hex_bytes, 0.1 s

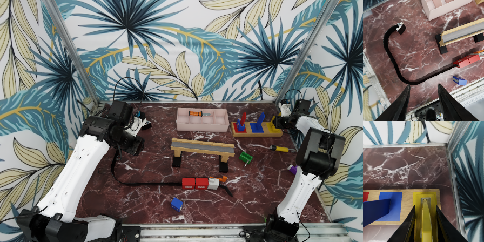R 528 785 639, 0 78 63, 100 0 1, 30. L -169 618 383, 16 92 36, 91 1 -42, 52. Camera 865, 1 77 63, 100 -1 0

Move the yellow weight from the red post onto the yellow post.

7E67F680A80A7F58016F8800800800800800800710
